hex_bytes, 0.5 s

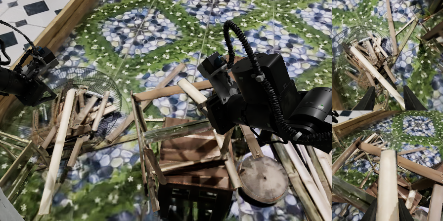R 89 445 347, -49 63 61, 78 -1 63, 29. L -342 542 470, 32 83 45, 74 8 -67, 41. Camera 961, 0 80 59, 100 0 0

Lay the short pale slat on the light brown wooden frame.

75184687C5607ABA4DBD756447ED30A8654453991A
